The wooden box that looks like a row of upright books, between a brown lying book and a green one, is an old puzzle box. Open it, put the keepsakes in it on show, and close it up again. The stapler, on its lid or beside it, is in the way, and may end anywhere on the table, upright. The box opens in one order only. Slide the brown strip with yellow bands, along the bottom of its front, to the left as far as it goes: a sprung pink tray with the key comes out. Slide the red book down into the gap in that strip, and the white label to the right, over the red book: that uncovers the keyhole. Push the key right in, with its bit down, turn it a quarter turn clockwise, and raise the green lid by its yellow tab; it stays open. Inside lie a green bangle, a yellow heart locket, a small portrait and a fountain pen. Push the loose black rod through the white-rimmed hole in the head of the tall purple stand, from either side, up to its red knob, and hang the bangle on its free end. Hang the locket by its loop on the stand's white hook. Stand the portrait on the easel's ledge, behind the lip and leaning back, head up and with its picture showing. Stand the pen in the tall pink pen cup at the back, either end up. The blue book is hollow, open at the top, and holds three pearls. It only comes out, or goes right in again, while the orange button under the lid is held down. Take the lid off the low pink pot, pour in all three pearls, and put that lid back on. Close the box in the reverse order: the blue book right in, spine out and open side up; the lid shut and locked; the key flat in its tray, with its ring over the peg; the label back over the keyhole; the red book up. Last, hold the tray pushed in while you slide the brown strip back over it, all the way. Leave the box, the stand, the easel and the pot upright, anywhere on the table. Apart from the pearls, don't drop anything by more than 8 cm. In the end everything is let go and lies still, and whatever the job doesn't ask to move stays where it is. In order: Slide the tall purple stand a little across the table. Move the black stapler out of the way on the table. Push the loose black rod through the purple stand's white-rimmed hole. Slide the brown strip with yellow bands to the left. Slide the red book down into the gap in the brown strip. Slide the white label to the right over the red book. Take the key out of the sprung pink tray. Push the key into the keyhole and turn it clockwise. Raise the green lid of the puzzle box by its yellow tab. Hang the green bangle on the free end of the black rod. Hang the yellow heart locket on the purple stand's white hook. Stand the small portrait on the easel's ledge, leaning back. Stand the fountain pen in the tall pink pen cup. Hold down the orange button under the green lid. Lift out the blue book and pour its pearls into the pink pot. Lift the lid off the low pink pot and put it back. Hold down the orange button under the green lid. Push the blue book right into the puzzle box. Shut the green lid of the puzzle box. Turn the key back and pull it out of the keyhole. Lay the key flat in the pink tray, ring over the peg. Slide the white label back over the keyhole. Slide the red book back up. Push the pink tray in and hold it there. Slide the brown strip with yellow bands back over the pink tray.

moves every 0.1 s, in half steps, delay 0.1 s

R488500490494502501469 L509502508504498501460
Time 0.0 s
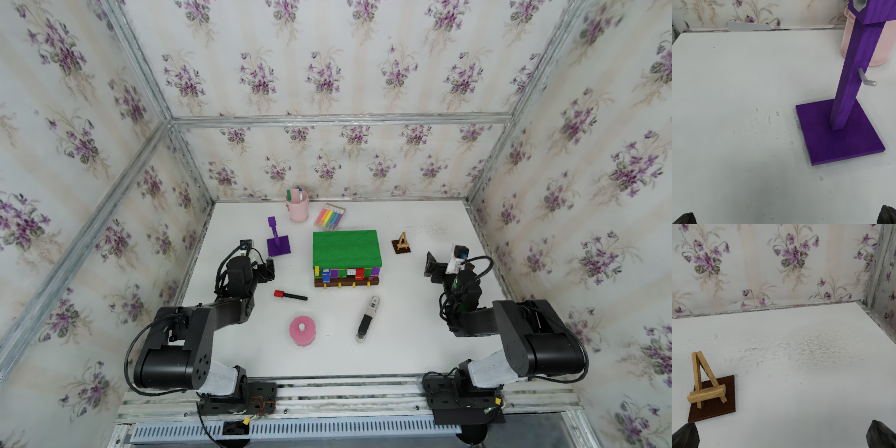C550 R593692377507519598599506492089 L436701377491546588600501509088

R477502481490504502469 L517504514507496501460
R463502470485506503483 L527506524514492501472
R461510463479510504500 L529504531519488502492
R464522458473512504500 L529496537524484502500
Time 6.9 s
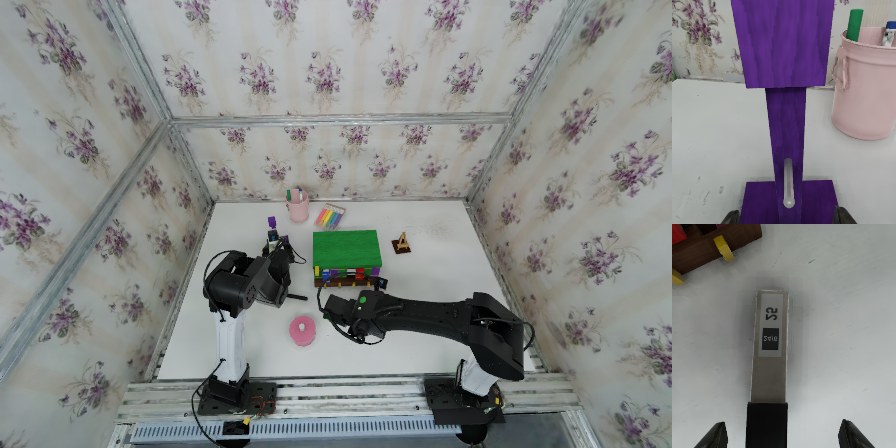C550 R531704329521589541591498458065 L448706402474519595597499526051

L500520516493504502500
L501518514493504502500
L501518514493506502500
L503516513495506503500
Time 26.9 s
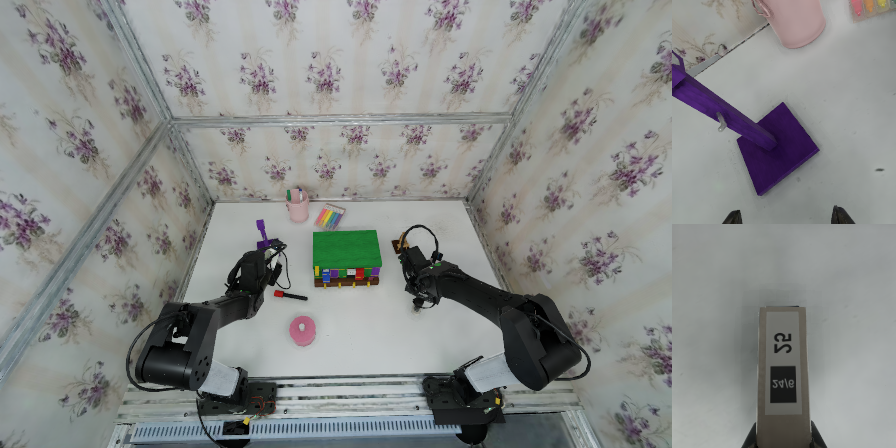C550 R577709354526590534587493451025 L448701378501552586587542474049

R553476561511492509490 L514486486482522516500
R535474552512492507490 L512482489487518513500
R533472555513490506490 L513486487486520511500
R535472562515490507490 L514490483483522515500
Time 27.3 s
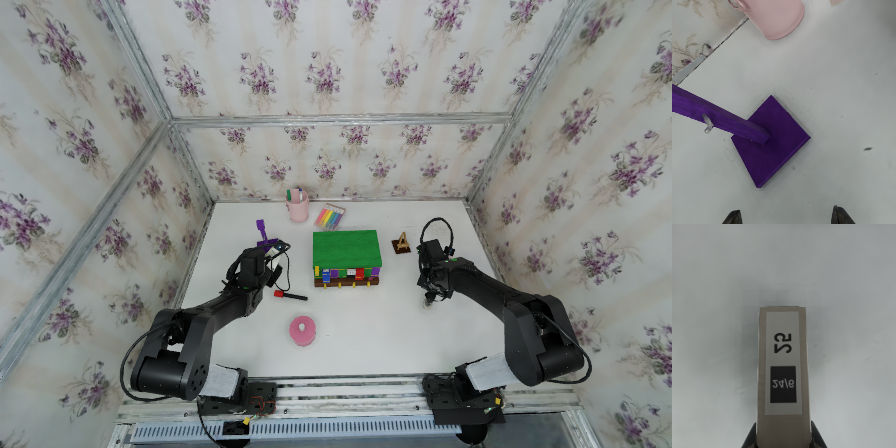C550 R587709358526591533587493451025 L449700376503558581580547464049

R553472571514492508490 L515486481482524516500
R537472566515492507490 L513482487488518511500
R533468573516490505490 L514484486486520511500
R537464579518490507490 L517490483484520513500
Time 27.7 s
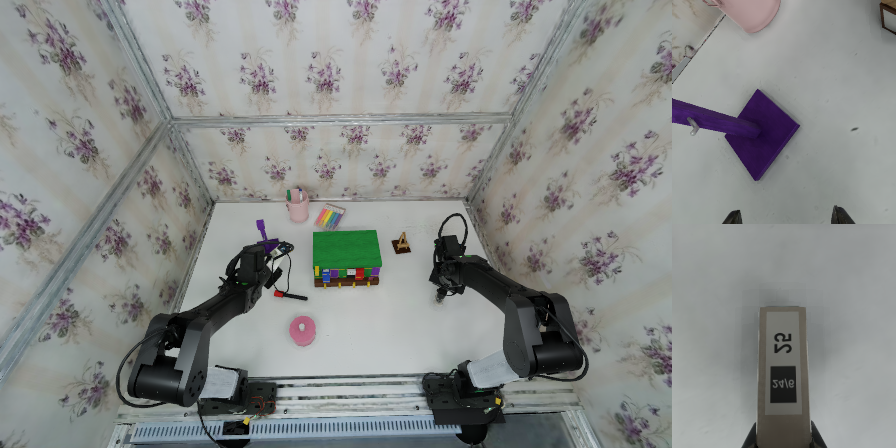C550 R597710361525592531587493450025 L449700374504565576573550454049

R553462587518492507490 L518486481483524515500
R542462575519494505490 L515486484487518510500
R539462575520490504490 L517484483486520511500
R545462578519490505490 L519486479484522513500
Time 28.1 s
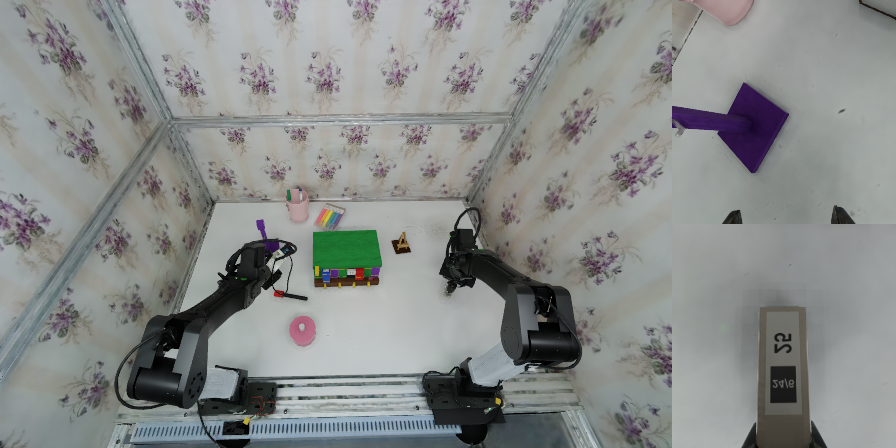C550 R607710367524592531587495450025 L450701372504572570564552443049

R560462587519492505490 L522484479483524515500
R548460577519494502490 L519484482487520510500
R539478573520492501490 L519486477483524515500
R534496569519490502490 L518488471476528520500
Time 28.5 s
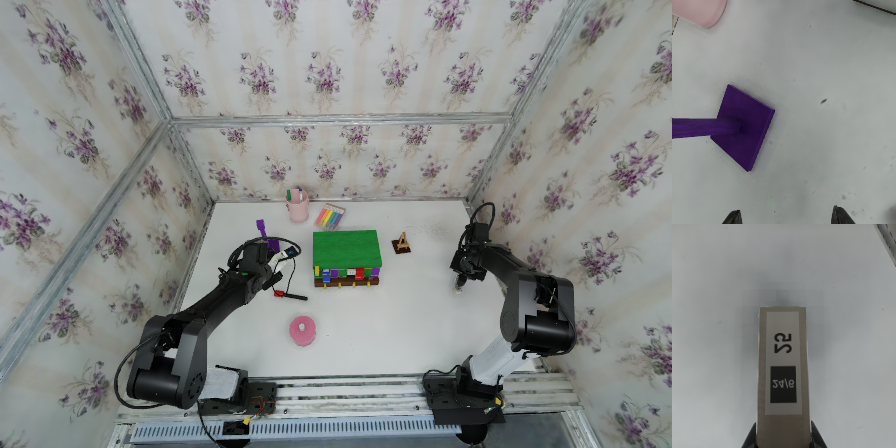C550 R616711372523592531586495450025 L452700370504577564553552433049

R525514564519492502490 L522488466473532524500
R518520558520494501490 L522492464470534527500
R504508555523494500490 L517502457466534532500
R497512542519494502490 L514510454462534534500
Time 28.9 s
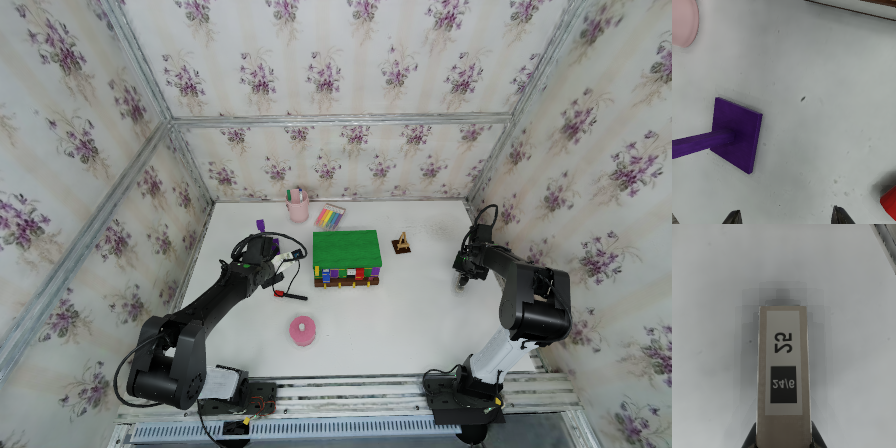C550 R620716376523591534587496450025 L455698368505582556537551422049

R495512532513494503490 L511510452462534534500
R494512523509496505490 L509508451462534534500
R491510518506496505490 L507506449462532534500
R491510518506496505490 L507504449461532535500
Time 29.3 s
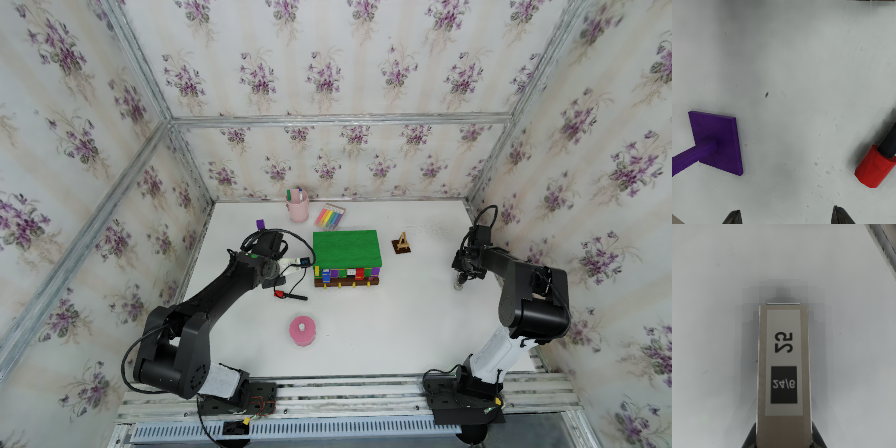C550 R620716378524590537587497450025 L458699363498591542512542410049

R492510517506496505490 L506506448463532537500
R492510517506496505490 L504508447463532537500
R492510517506496505490 L500526449462530534500
R492508517506496505490 L496538453465524531500
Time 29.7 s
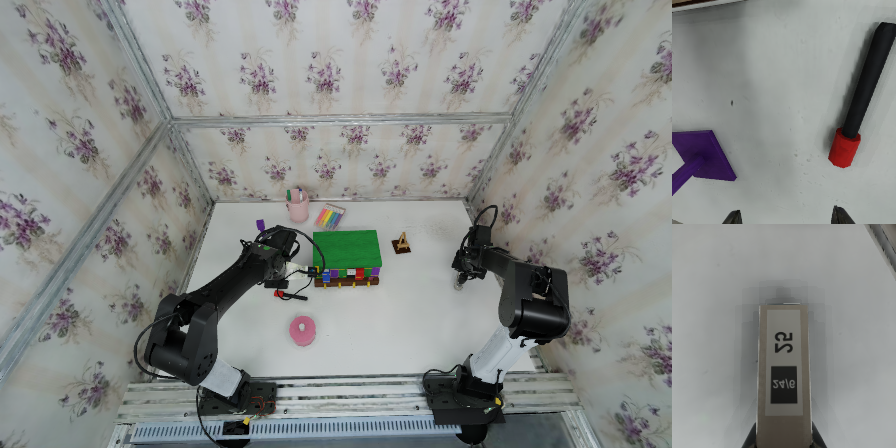C550 R620716378524590537587497450025 L461700360490594532493531405049

R492510517506496505490 L494542459469520526500
R492508517506496505490 L494524469478512518500
R492510517506496505490 L493518477483506512500
R492510517506496505490 L492516481484502510500
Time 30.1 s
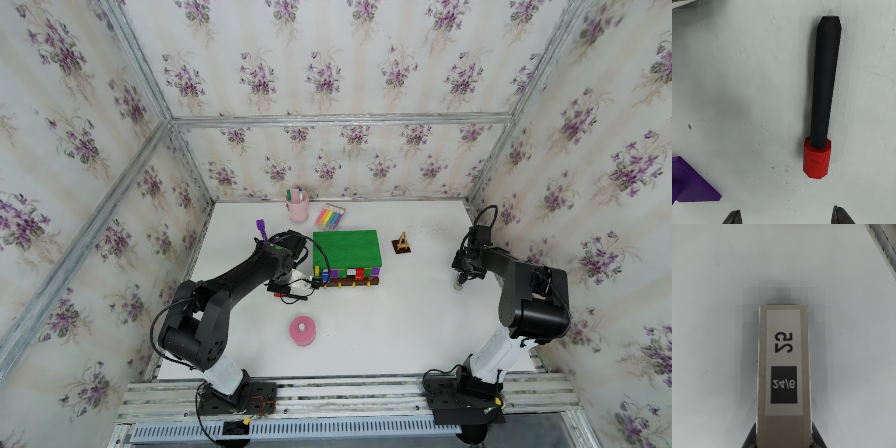C550 R620716378524590537587497450025 L460706357483596524483521404049

R492508517506496505490 L492520481482502509500
R492510517506496505490 L494520482484502507500
R492508517506496505490 L495514483485500506500
R492508517506496505490 L494508485486500504500
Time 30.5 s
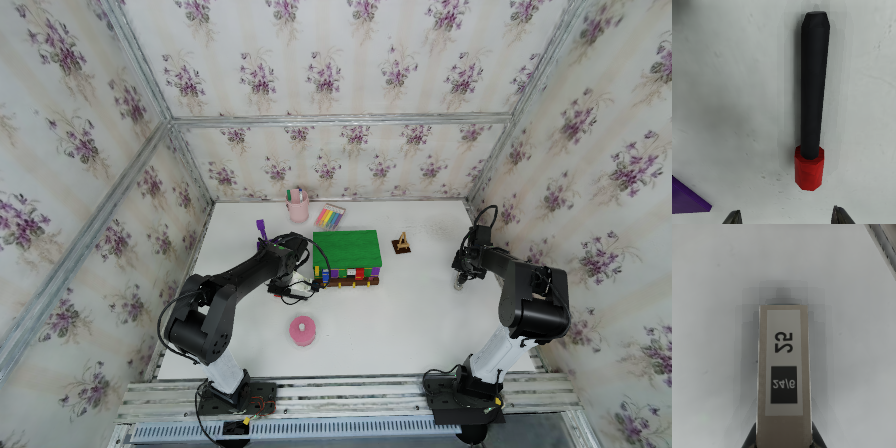C550 R620716378524590537587497450025 L460710356481596520482516403049

R492508517506496505490 L496510486486500504500
R492510517506496505490 L494510488486500504500
R492510517506496505490 L494506488489498504500
R492510517506496505490 L496502489489498504500
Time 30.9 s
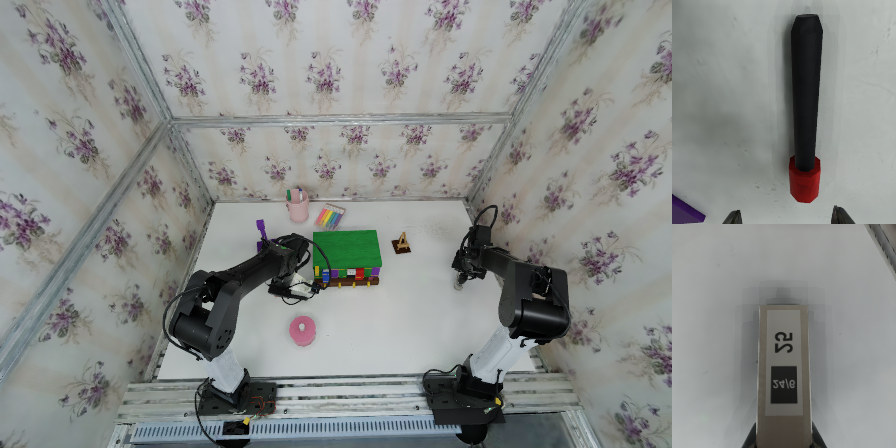C550 R620716378524590537587497451025 L460713356479596517482513403049

R492510517506496505490 L497496487492498504500
R492510517505496507490 L497496487493500502500
R492510517505496507490 L496494486492500501500
R492510517506496505490 L496496486490498502500
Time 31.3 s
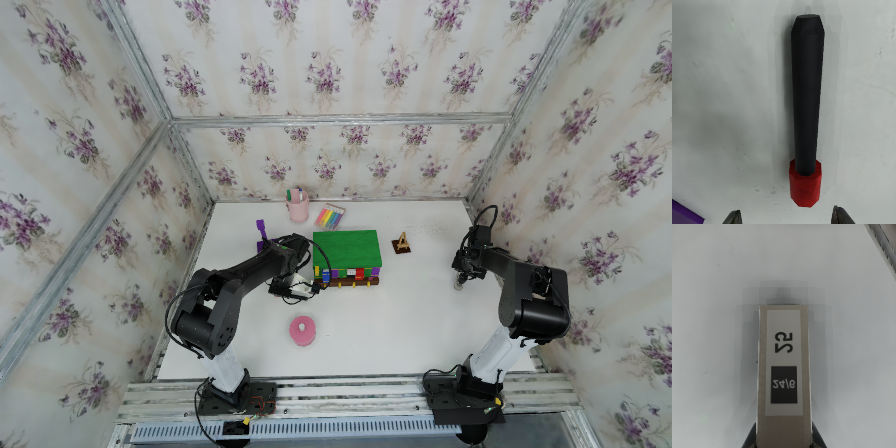C550 R620716378524590537587497451025 L460713356479596517481513403049

R490508515506496505490 L496494486492498501500
R492508517506496505490 L499494486492498501500
R492510517506496505490 L496494486492498501500
R492510517506496505490 L497494485492500501500
R490510515506496505490 L497496485492500501500
R492510517505496507490 L499494486492500501500
R492510517505496507490 L499496486492498501500
R492508517506496505490 L499496486492498501500
R490508515505496504490 L499494486492498501500
R490510515505496504490 L497496485492498501500
R492510517505496507490 L497496485492498501500
R492508517505496507490 L497496485492500501500
R492510517505496507490 L499494486492500501500
R490510515506496505490 L499496486492498501500
R492508517505496504490 L499496486492498501500
R492510517505496504490 L497494485492498501500
R492510517506496505490 L497496485492498501500
R492510517505496507490 L499494486492500501500
R492510517505496507490 L499494486492500501500
R492508517505496507490 L499494486492498501500
R490510515505496504540 L497496485492498501500
R490508515505496504540 L497496485492498501500
R492508517506496505533 L497496485492498501500
R492498519508496506500 L499496486492500501500
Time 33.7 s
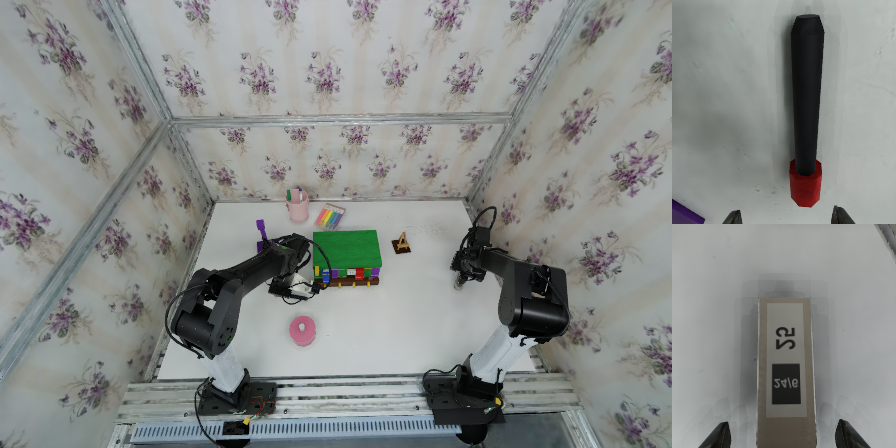C550 R620719377524591535587497451064 L460713356479596517481513403049

R494492523509496505500 L499496486492500501500
R492492522509496505500 L499496486492498501500
R492492522509496505500 L497494485492498501500
R492492522509496505500 L497496485492498501500
R494492523509496505500 L497496485492498501500
R494492523509496505500 L499494486492498501500
R494492523509496505500 L499494486492500501500
R492492522509496505500 L497496485492500501500
R492492522509496505500 L497496485492498501500
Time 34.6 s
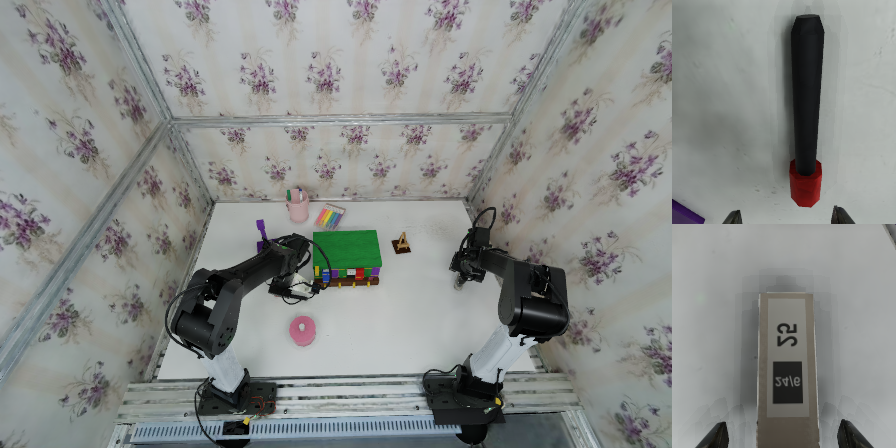C550 R620719377523590536587498451064 L460713356479596517481513403049

R494492521507496503500 L499496486492498501500
R495494519506498502500 L499496486492498501500
R496494517506498502500 L499494486492498501500
R498492519506498502500 L497494485492498501500
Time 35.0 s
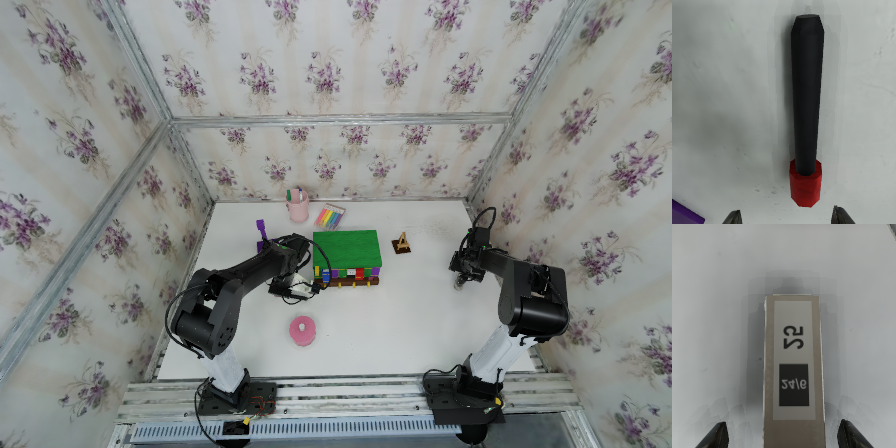C550 R619719377522591536587498451064 L460713356479596517481513403049

R498490519507498501500 L497496485492498501500
R498490519507498501500 L497496485492498501500
R498490519507498501500 L499496486492498501500
R498490519507498501500 L499496486492500501500
R499490517507498501500 L497494485492498501500
R497490516506498502500 L497494485492498501500
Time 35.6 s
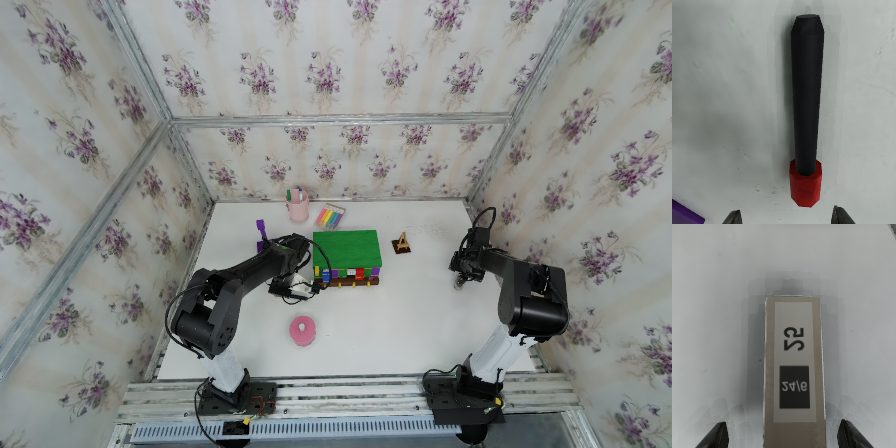C550 R619719378522590537587498451064 L460713356479596517481513403049

R497492513 L499494486492498501500
R498492512 L499496486492500501500
R498492512 L499494486492498501500
R498492512 L497494485492498501500
